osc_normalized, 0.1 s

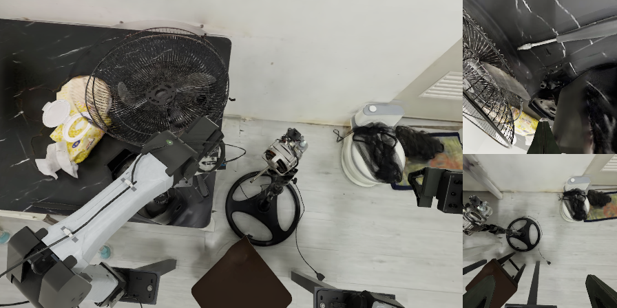R 277 -349 312, 47 3 -88, 3 -100 -2, 92. L 309 185 135, 24 31 -92, -95 -11 -29, 2. Camera 134 23 820, 30 3 -95, 9 -100 0

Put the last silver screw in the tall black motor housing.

[0.000, 0.000, 0.000, 0.000, 0.000, 0.000, -1.00, -0.031, 0.023, 0.039, -0.054, -0.017, 0.089, 1.00]
